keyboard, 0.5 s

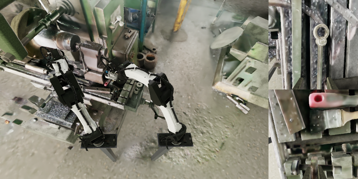R -91 832 540, -26 96 11, 44 1 90, 10. L -438 802 611, -23 90 36, 31 -29 91, 34. Camera 901, 2 85 53, 100 -3 0

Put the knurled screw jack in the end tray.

R> d53 r2 s39 q4 l1 x10
